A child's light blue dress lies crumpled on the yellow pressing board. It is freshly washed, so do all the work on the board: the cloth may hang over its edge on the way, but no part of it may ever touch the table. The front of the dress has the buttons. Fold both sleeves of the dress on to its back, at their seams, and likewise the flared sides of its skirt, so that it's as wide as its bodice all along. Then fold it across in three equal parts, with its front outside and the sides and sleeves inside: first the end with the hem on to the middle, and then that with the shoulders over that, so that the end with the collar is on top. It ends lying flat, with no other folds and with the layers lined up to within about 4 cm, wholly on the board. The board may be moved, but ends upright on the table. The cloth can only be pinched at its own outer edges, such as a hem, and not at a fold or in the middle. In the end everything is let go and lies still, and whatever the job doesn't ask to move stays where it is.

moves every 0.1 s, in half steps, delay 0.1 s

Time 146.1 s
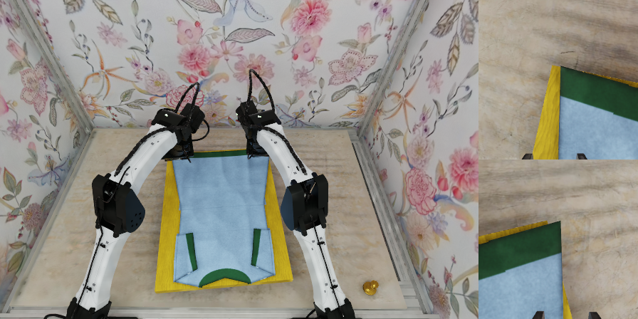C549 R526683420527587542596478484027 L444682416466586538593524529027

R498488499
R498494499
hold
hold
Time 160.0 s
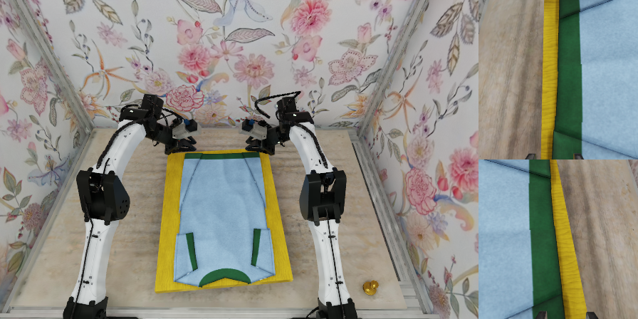C549 R505681426425562521508478597024 L464681423574565519506522403023

R502488501
R502488501
R502488501
R502488501
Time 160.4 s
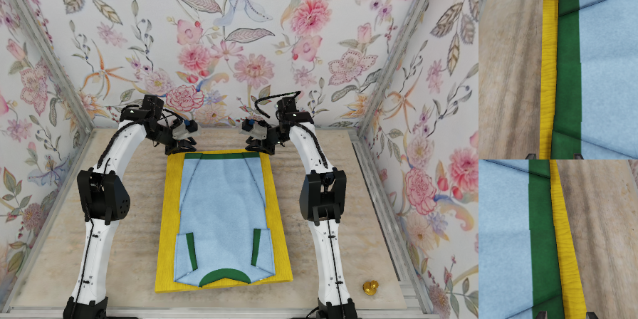C549 R505681426425562521508478597024 L464682423573565519506521402023

R502488501
R503492499
R501496498
hold
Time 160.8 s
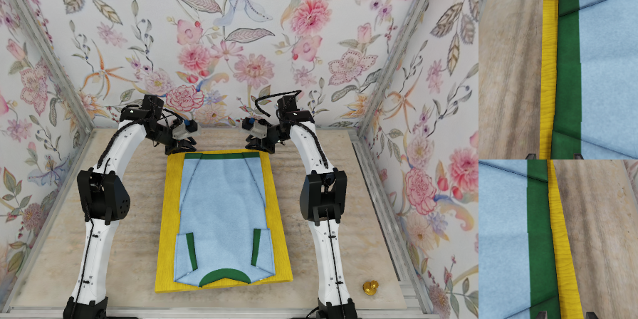C549 R505679426424562522508476597024 L464682423573565519506521403023

R501506498
R503508499
R502508501
R500506500
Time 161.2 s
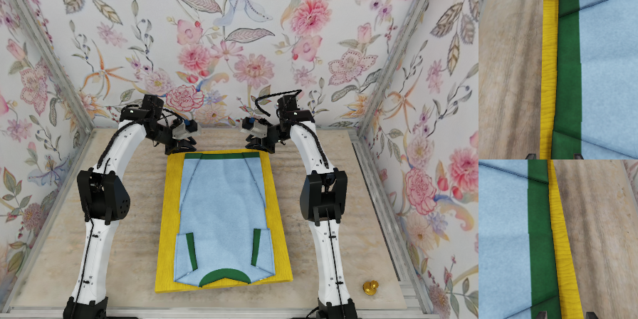C549 R505679426425562522508476597024 L464682423573565519506521403023

R484518502 L518514502503500499500
R469530503 L534528506506500499500
R459540504501500498500 L543536508506500499500
R456538504 L549516509511500498500
R466528508506502499500 L546494514515500496500
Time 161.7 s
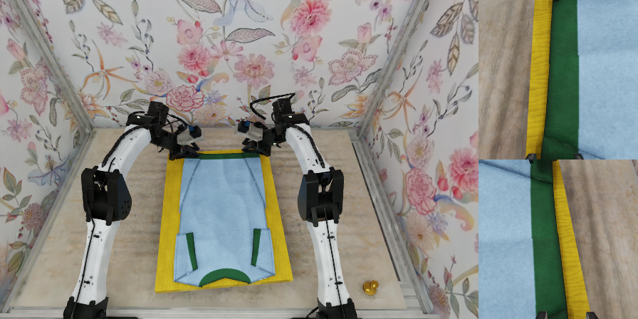C549 R501684425425563520507478597024 L467690423573566517507518402023

R482510512509502501500 L527488514514498497500
R491506513509504501500 L517486511512498496500
R493506514509502501500 L513492509511498498500
R490508510507502500500 L511494502508498498500
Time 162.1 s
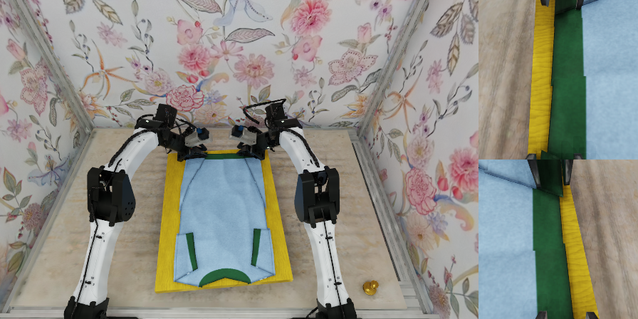C549 R497687425426563521508477597024 L473691425574564520507523403023

R493512507 L506500499
R493520503 L503506495
R496514502 L502506494
R497512505 L501512491
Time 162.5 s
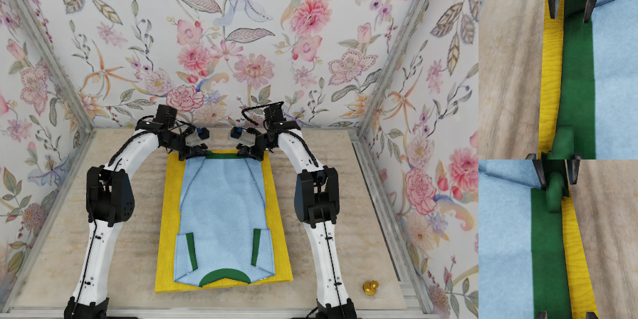C549 R496689426426563522508477597024 L473691427575562523508526404023

R497510505 L501518488
R498510503 L499518487
R499508502 L497518486494500505500
R498502503 L496518485494500505500
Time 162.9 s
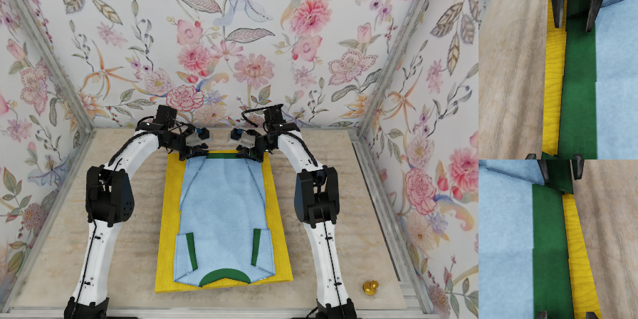C549 R496691426426563522508476597024 L474691427576561524508528404023

R499502502502500501495 L496518485494500505495
R499504502502500501495 L497518483494500505495
R497504501502500501494 L496518485494500505494
R497502501502500501494 L497516486494500505494
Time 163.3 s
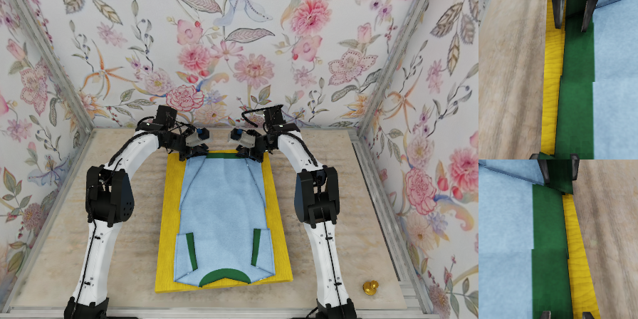C549 R496691427426563523509475596019 L474691427576561524508527404018

R498502499500500500494 L497516491496500507494
R498502499500500500495 L497514493496500507495
R499502497500500500495 L496512495497498505495
R498500499500500500495 L496512495497498505495
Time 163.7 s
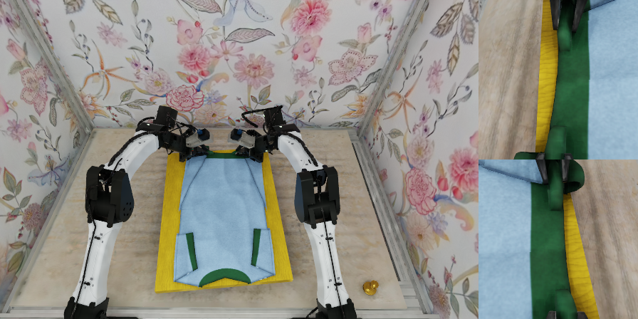C549 R496691427426562523509474596013 L474692426576561523508526404011

R498500499498500499495 L497510498498498503495
R500500500498500499507 L497510501498500503495
L497510501499500502507
L497510501
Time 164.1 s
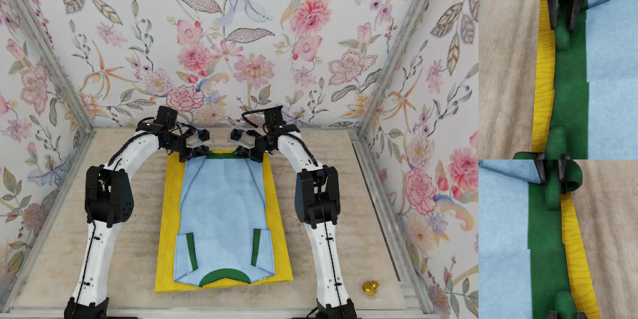C549 R496691427426563523509474596012 L474692425575562522507526404011

L499508502
L499508502
R500504500 L499508502
R500508500 L499508502
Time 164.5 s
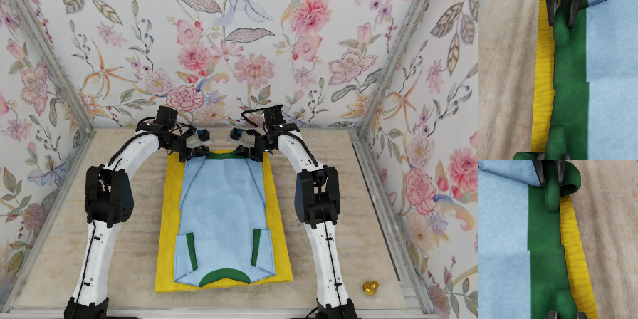C549 R496690426426563523509474596012 L474692425575562522507526404011

R500508500 L499508502
R500508500 L499508502
R500508500 L499508502
R500508500 L499508502
R500508500 L499508502
R500506500 L499508502
R500506500 L500508500
R500506500 L500506500
R501488498504500501500 L499488497503500499500
R501468496509500501500 L499468494507500500500
R500450493513498502500 L500450490512500501500
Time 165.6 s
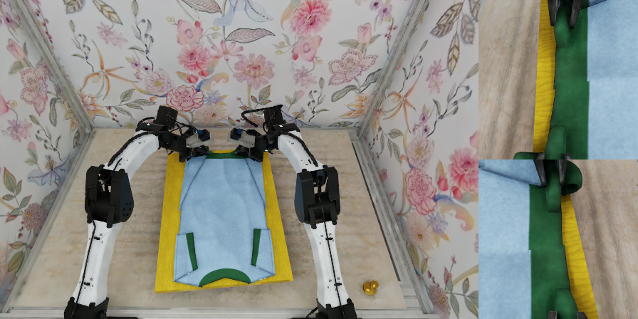C549 R496691426426563524509474596012 L474692426575562523507527404011

R500424490518498502500 L499432487514500500500
R501410488521498502500 L500414486519500501500
R500404486523498501500 L505398486523502499500
R501406481524496500500 L506386480528504497500
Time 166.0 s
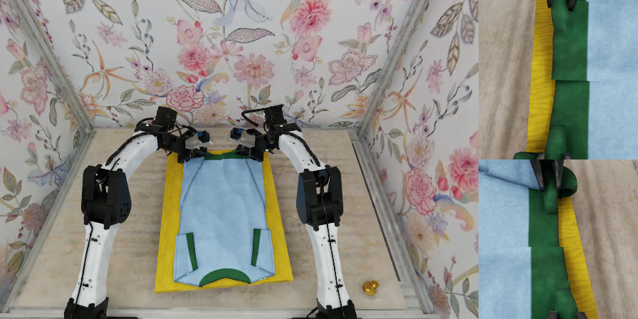C549 R496686425426562525509471595012 L472692424572565524508528404011

R503414478524494500500 L511372476532506495500
R502418472526494498500 L513356470537506491500
R505432482523496499500 L518358484537508489500
R506426480524496500500 L521344483542508485500
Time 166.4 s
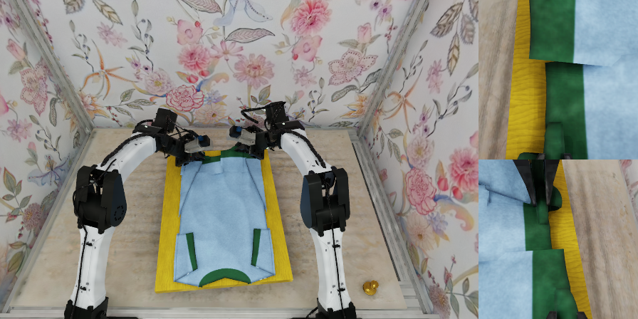C549 R496678420425561527506466594012 L471691418567569525506529405011

R504438491522498500500 L522352496540508484500
R504436476524498500500 L521344480541508482500
R502444482522498500500 L523346491542508480500
R502452487517498500500 L522356496538508480500
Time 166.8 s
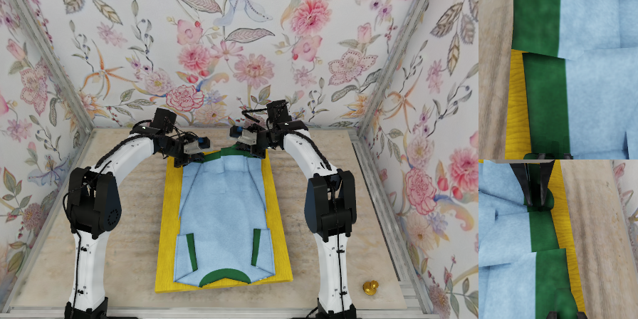C549 R496673417425560530505460592012 L471687415566570528505533406011

R503436485523496501500 L526342491542510480500
R503448488519498501500 L523354491540510481500
R503452488516498501500 L522358493536510479500
R502436479523498501500 L525344485542510478500
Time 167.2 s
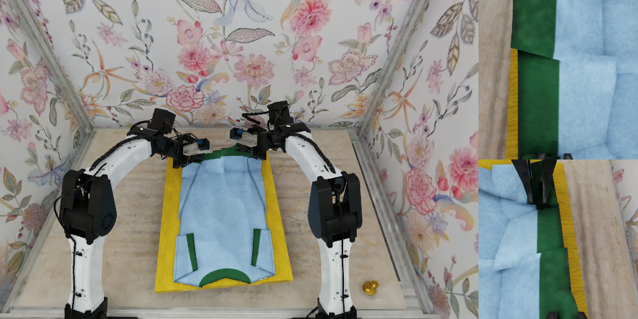C549 R496670414425559532504457590012 L471684412565569530503537407011

R502446482519498501500 L523354487539508478500
R503452485517498500500 L522358489538508480500
R502436482523498501500 L526342484543510479500
R504448483519498501500 L523352487541510479500
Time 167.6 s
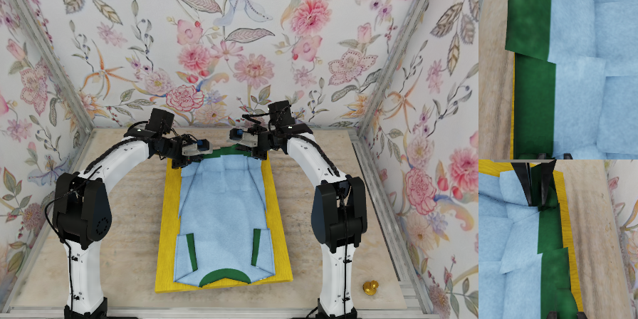C549 R496666411425557533504453588012 L471680410565568532503540409011

R503438461524496500500 L522346464544510482500
R502442472523498501500 L524350475542510480500
R502454479519498501500 L522360481538508480500
R502446472526498501500 L525352474543510479500
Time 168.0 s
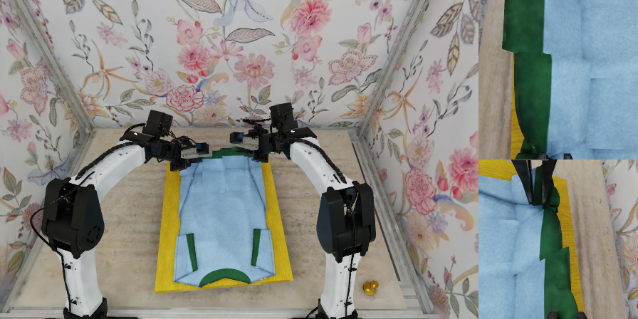C549 R496662406425556535503449586012 L471676405565567535501545411011

R505450450529498500500 L520358449548510479500
R504452452524498500500 L521360451545510480500
R501444477525498502500 L524354475545510477500
R501444477530498501500 L526352476549508478500
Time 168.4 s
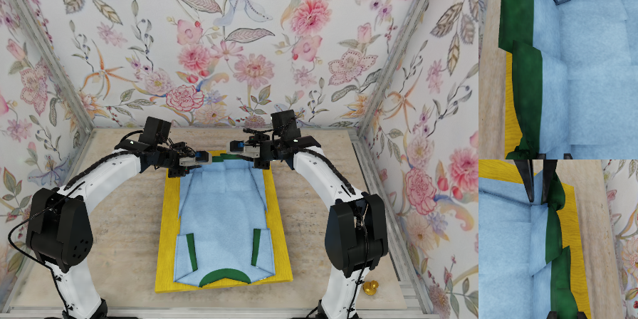C549 R497659399425554538501444583012 L471674398565566538500550413011

R504462469524498500500 L522370467545508480500
R504466440528498497500 L523374438547510481500
R504456430536496500500 L527364429555512479500
R503460449532498500500 L522368450552510477500
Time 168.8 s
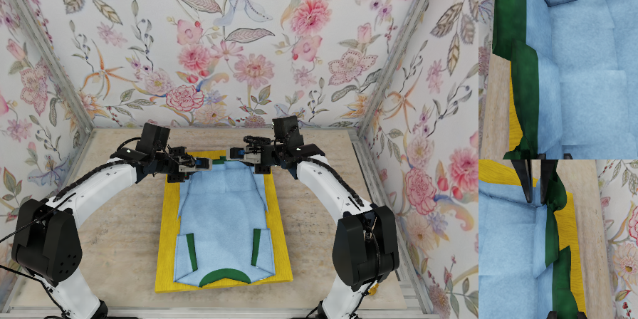C549 R497658392425552540500439579012 L472672391564564542498556417011

R503460471530498501500 L522370467547510477500
R501472470533500501500 L521382466550508476500
R505494443533498498500 L522400440551508479500
R504492437532498500500 L521400434551510479500
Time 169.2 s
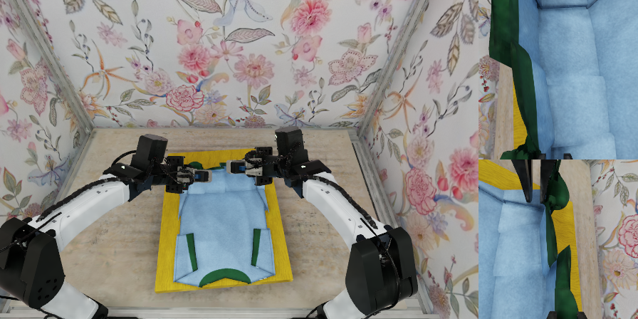C549 R497657383425548544498431573012 L472671383564561547496564423011

R505482443538498501500 L526394438557510476500
R504488447544500503500 L523402445561508474500
R504498455538500501500 L521412451556508475500
R502508458538502501500 L523418455554508474500
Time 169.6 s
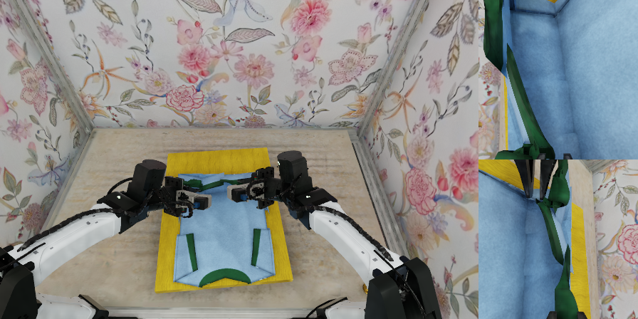C549 R498661369424544547496424564012 L472675370564557552492572431011

R503510463541504504500 L524420461558506472500
R503510468538504504500 L523422462554506471500
R505516472535504505500 L525428466550506469500
R505514479534504506500 L525430474547506467500
